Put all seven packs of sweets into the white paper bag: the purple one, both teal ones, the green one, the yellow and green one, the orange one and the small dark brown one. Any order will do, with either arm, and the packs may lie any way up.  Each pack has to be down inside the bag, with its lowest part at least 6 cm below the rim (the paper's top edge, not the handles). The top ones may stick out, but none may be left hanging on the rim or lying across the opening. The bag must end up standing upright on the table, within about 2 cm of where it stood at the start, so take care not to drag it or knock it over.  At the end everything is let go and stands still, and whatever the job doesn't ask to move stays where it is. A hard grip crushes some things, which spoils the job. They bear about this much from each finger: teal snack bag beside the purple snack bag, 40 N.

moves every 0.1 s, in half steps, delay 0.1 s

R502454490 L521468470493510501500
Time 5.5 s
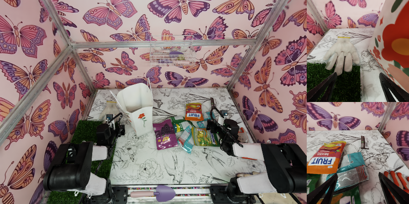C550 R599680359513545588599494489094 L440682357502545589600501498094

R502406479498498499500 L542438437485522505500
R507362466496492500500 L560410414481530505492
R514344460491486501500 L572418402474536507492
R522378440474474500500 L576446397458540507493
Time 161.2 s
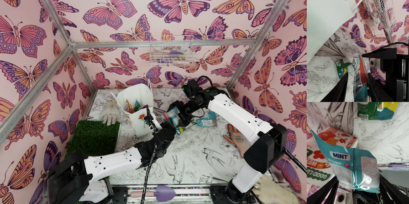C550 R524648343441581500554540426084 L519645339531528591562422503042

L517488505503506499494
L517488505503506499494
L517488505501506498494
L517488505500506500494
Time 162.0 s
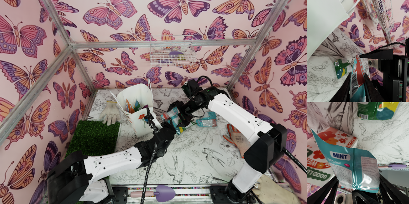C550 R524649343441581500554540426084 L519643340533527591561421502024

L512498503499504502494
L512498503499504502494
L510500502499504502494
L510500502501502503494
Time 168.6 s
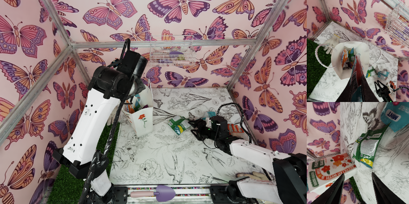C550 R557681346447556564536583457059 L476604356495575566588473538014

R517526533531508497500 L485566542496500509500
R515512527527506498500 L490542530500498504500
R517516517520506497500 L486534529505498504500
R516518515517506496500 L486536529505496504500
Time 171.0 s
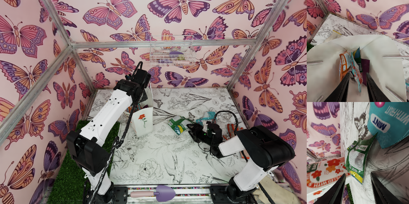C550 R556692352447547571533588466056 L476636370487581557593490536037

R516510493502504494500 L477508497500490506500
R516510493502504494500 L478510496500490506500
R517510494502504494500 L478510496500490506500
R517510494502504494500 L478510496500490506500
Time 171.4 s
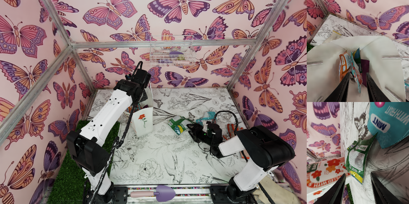C550 R556692352447547571533588466056 L476636370487581557593490536037

R514508497502504494500 L478510496500492506500
R514508497504504495500 L478510496500492506500
R514506497504504495500 L480506496500492504500
R514508497504504495500 L482502497501492503500
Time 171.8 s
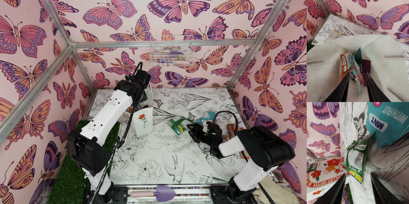C550 R556692351447547571534588466056 L475637370485581557593491537037

R513508499502504494500 L484502498501492503500
R513508499502504494500 L484502496501494503500
R513508499502504494500 L484502496501494503500
R513508499502504494500 L484502496501494503500
R513508499502504494500 L484500496501494503500
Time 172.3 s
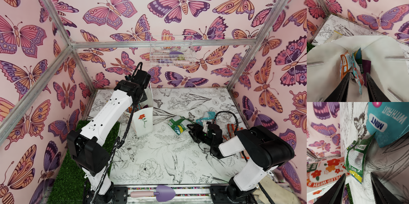C550 R556692351448547571534588467056 L475637370485581557592491537037

R513508499502504494500 L484500496501494503500
R513508499502504494500 L486498497501494503500
R512506498 L489496496
R510506497 L491496496
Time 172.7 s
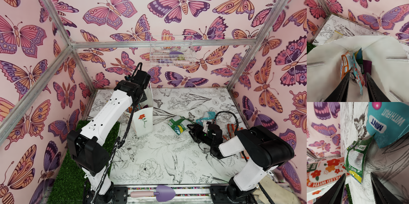C550 R557692351448546572534588468056 L474638370484581556592492538037

R507506499 L491496496
R505506498 L491496496
R505506498 L491498496
R505506498 L491498496
R505506498 L491498494
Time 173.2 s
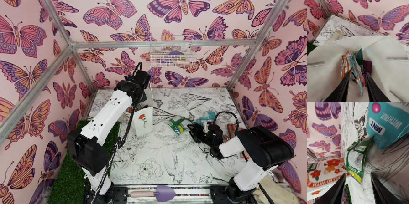C550 R557692351449546572535588468056 L474637370483581557592492538037

R503506497 L493498495
R503506497 L493498495
R501506496 L493498495
R501506496 L493498495
R495510513 L493498495
R486512531 L493498495
R477512542 L495498496
R477512542 L495498496
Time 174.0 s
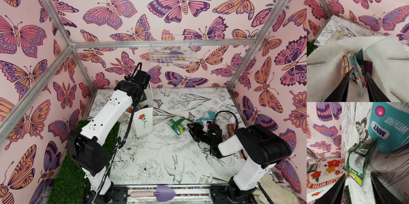C550 R557692356449545574534589470056 L474638370482581557592493539037

R475514531494500500500 L495498496
R480514518492500499500 L495498496
R481512514492500499500 L497496497
R485512511492500499500 L497496497
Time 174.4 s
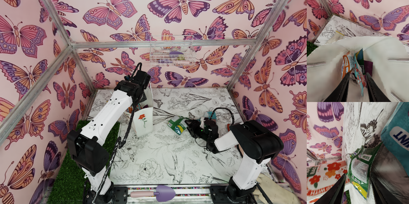C550 R554692360450544574535589471056 L474638370482581556592493539037

R482512512491500501500 L497496497
R481512514491500501500 L497496497
R484510509491500501500 L497496497
R486506507491500501495 L497496497
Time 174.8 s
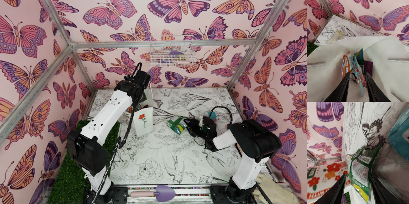C550 R553692362450545574535589471055 L474638370482581556592493539037

R486502507491500501495 L497496497
R487502506491500501491 L497496497
R487500506493500501491 L497496497
R488496504495500502491 L500498496
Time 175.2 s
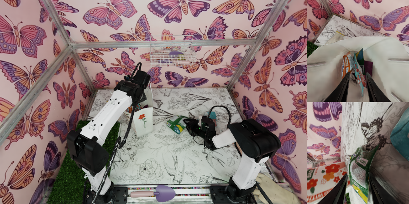C550 R552693363451547573536588468046 L473637370482580557592493539037

R487492506499500504491
R487490506499500504491
R488488508500500504491
R488488508500500504491
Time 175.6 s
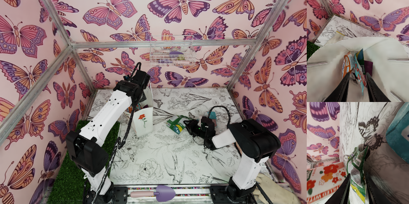C550 R553694362451549573537587466033 L473637370482580557591492540037

R488486508500500504491
R488486508500500504491
R489490506500500504491
R490490504499500504491
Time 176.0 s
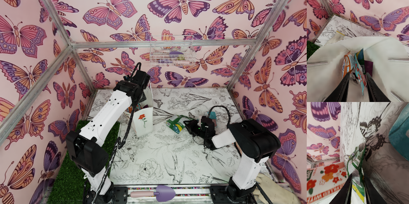C550 R552693363451548573537587468025 L473637370482580557591493540037

R490494503499500504491
R490494503497500503491
R490494503497500503491
R490494503497500503491
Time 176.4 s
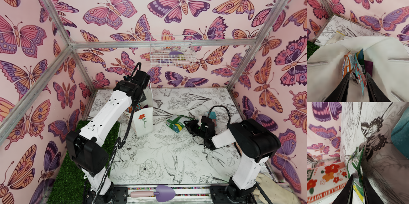C550 R552693363451547573537587468019 L473637370482581557591493540037

R490494503497500503495
R490494503497500503495
R493496501497500503495
R496496500497500503506
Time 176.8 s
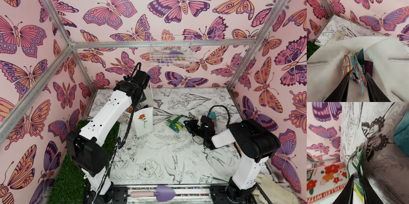C550 R552693363451547573537587468019 L473637370482581557591493540037

R496498499
R496498499
hold
R496498499
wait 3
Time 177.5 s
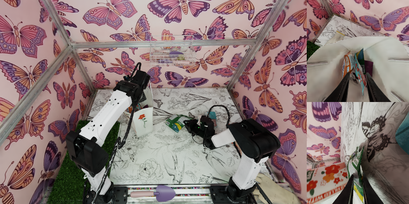C550 R551693364451547573536587467019 L473637370482581557591493540037

hold
hold
hold
hold
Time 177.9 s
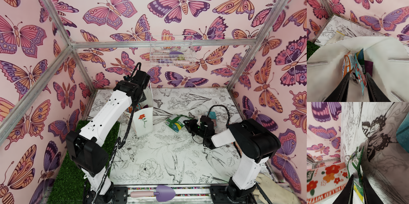C550 R551692364451548573536587467019 L473637370482581557591493540037

hold
R501492498 L505476487501500492500
R501482498 L510452476504500484500
R501466498 L525426460506498474500
R499452502 L539402451512500464500
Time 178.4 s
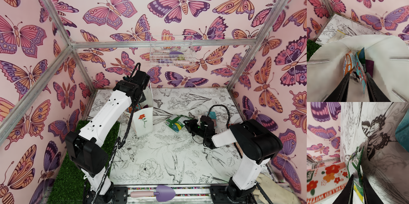C550 R552692363451550572536586464019 L473635367483581555591491541037

R502428505504498506500 L563406450514500460500
R504406512506500511500 L578426451509502461500
R503386519509500516500 L587446460507502462500
R511382522509500521500 L594466469504500463506
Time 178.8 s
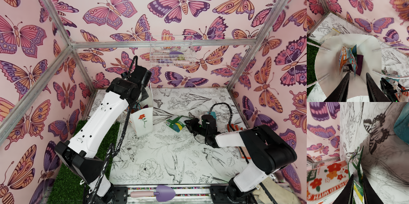C550 R551683361450552570534586461019 L482622360496578562588473540037

R523390522506500524500 L597474474506498464506
R529400518502500527500 L599476479507498462500
R518424514504498521500 L575480491506498470500
R519430512506498524500 L578486499508498469508
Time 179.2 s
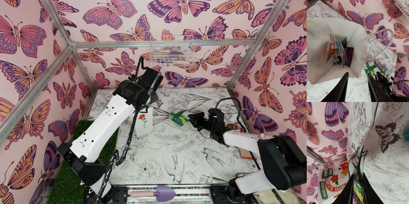C550 R556672362447548570525587459019 L494621355505578563584463539042

R525432514504498527500 L589490503511498468508
R534424518506498533500 L605496506512500464500
R526424521511498526500 L586504506509500471500
R522426520514496525500 L582514511509498473508
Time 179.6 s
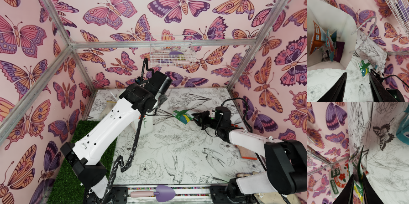C550 R561669362444547568514587452019 L505619353514574566579451538050

R526432517513496527500 L587520515509498471508
R535432516511496530500 L600524514510498470500
R531436519514496525500 L587518513510500474500
R529438518516496526500 L588518518511500472508
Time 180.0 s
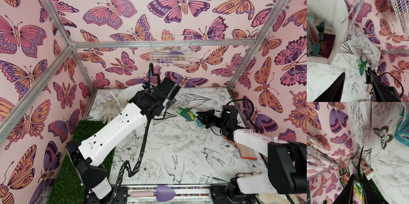C550 R567666363440542568500585448019 L517623352523570568572441536057

R529438518515494527500 L587522520512498470508
R536440519516494530500 L598528518513498468500
R531444519516496524500 L583522518510498474500
R530450521516494524500 L588522516511500472508
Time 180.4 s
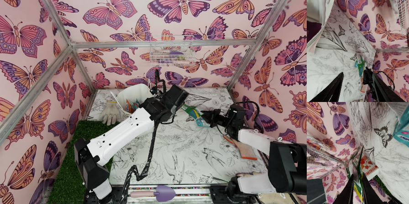C550 R572663363436536568490584446019 L526628352528565570566434535065

R533456520514494525500 L589520519514498471508
R539458520513494527500 L595524516514498469505
R536458519515496521500 L584522516513500473500
R517458516519494512500 L576518515510500474500
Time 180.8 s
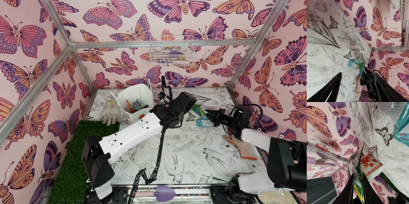C550 R579661364433529569476579444019 L538634352535559573559425532073

R505460515521492506500 L564508517512500475500
R501464513521492502500 L561506516512500477500
R503470514520494499500 L555510513510500480500
R505472515518496499500 L552510510507500483500
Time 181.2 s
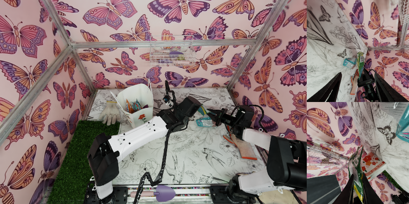C550 R579660364432526568474579444019 L544635354539553575552420530073

R505472515518496499500 L546510508506500485500
R507472516518496499500 L540508507505502487500
R505472515519496497500 L538506509507502488500
R505472515519496497500 L536508508507502488500
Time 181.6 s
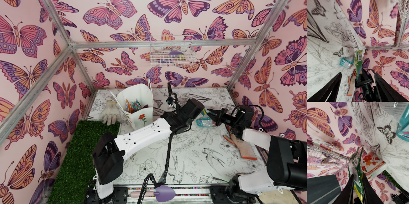C550 R579660364432526568474579444019 L548637354541550576549417529073

R505474515519496497500 L536512508504502489500
R507474516519496497500 L532512506504502491500
R507474516519496497500 L528508505503502493500
R507474516519496497500 L522504504502502494500
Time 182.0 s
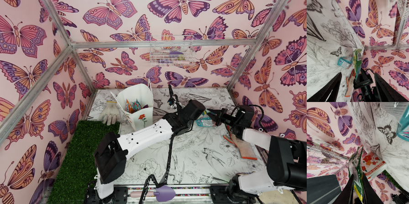C550 R579660364432526568474579444019 L550638354542548577546416528073

R506474513519496497500 L520504504502502494500
R506474513519496497500 L519504506502502494500
R504476512517496496500 L519504506504502495500
R504478512516496498500 L520504504504502495500
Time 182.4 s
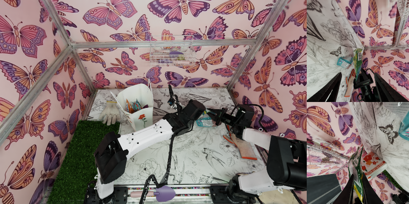C550 R579659364431525568474580445019 L551638354542548577546415528073

R504480510516498498500 L520504504504504495500
R504482510514498497500 L520506504
R503484510514498497500 L518506503
R503486508512498496500 L520504504
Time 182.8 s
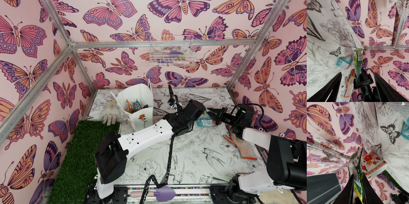C550 R579658364431524568475580446019 L551638354542547577545415527073

R505486509512498496500 L518506503
R505486509512498496500 L518504503
R505484509512498496500 L518504503
R503486508512498496500 L518504503
R503486508512498496500 L518504503
R503486508512498496500 L518504503
R505486509512498496500 L518504503
R505486509512498496500 L518504503
R503486508512498498500 L518506503
R503486508512498498500 L514506501
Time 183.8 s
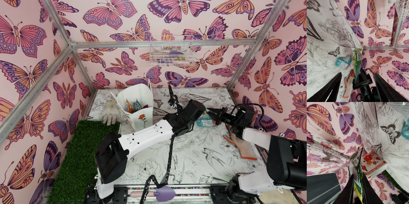C550 R579658365431524568475581446019 L552638355543546578544414527073

R503486508512498498500 L509504499
R503488508510498497500 L507498499
R503488508510498497500 L507496499
R503488508510498497500 L506498496
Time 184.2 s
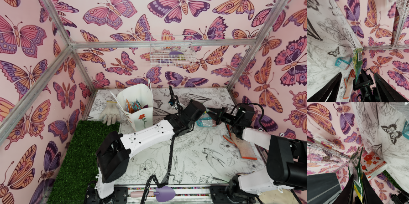C550 R579658365431523568475581447018 L552639355543546578544414526073

R503490508510498497500 L506498496
R504490506510498497500 L505498498
R504490506510498497500 L505498498
R504488506510498497500 L506498496
R504488506510498497500 L506498496
R503488508510500497500 L516512519
R503488508510500497500 L524522538
R503488508510500497500 L527522541
R506490507510500497500 L526508543501504498496
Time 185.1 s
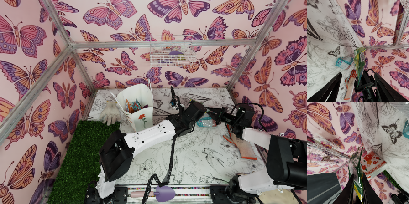C550 R579658365430523568475581447018 L555645357542548577547416527073

R506490507510500497500 L522486541502502494500
R504492506508500497500 L523474539504502491500
R504492506507500499500 L519482533503502493500
R502494505505500498500 L514490529
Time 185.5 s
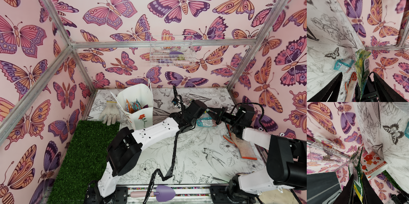C550 R579657365430522568475582448018 L557646362542548577546415527069

R504494506505500498500 L512488524
R504494506505500498500 L513482522504504495495
R502494505505500498500 L511480522504504495495
R502494505505500498500 L512480524504502495491
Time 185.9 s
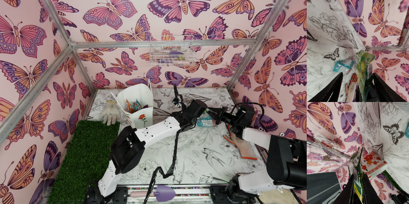C550 R579657365430522568475582448018 L559649364542548577546416528066

R503494503505500498500 L513482527502502494491
R505494504505500498500 L510482523502502494491
R505494504505500498500 L506480517501502496491
R502494505 L504478512501502496491
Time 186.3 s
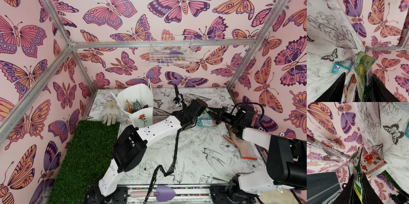C550 R579657365430522568475582448018 L560649366543547577545415527052

R502494505 L504482512501502496491
R504494506 L502486512501502498491
R504494506 L502486512501502498491
R504494506 L500490511500502500491
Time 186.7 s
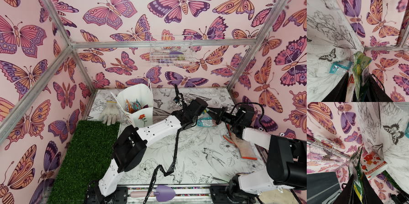C550 R579657365430522568476582448018 L561648366544546577544414526040

R504494506 L498492510500502500491
R504494506 L498494510500502500491
R504494506 L498496510499502502491
R504492506 L496498509499502502491
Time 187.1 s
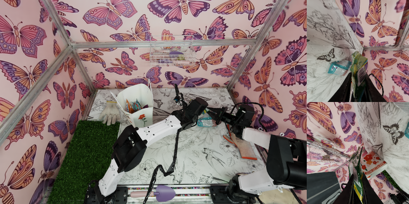C550 R578657365430522568476582448018 L561647366544545577543414525027

R504492506 L494500509499502504491
R505494504 L496498509499502504491
R505494504 L495500507499502504491
R505494504 L495500507499502504491
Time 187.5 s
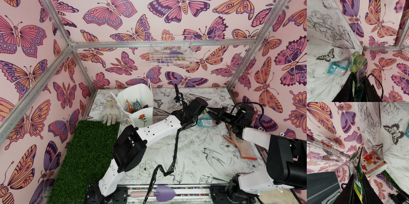C550 R578657365430522568476582449018 L561646367545545578543413525020

R505494504 L495500507497502503491
R505494504 L495500507497502503491
R505494504 L495500507499502504495
R505494504 L495500507499502504495
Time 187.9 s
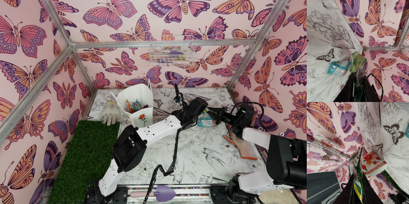C550 R578657365430522568476582449018 L561646367545545578543413525018

R505494504 L495500507499500504495
R505496504 L495500507497500503506
R503496503 L495500507
R503496503 L495502507
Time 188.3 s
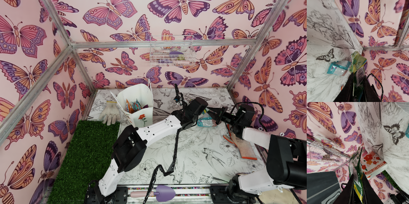C550 R579657365430522568476583449018 L561646367545545578543413525019

R503496503 L495502507
R503496503 L495502507
R503496503 L495502507
R503498503 L495502507
R503498503 L495502507
L493504506
L494506504
L494508504
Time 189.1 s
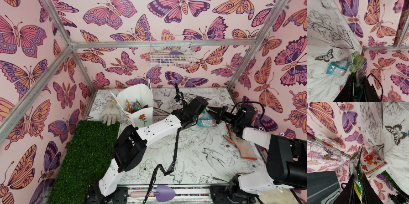C550 R579656366430521568476583450018 L561645367545544578543413525019

L492508503
L492508503
L492508503
L493508501
L493508501
L495508502
L493508501
L493506501
L493506501
L495506502
L493506501
L493506501
L493506501
R500502500500500500536 L493506501
R500502500500500500536 L493506501
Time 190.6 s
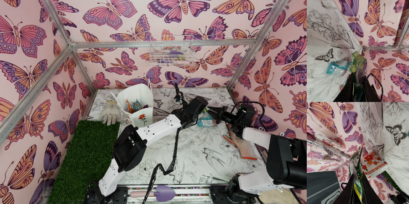C550 R579656366430521569476584451026 L561646367545545577543414526019

R499504497497498501520 L497502503
R496506494 L502488505
R496506494 L503488503
R496506494 L503486503
R513502477 L503488503
R531498461 L503488503
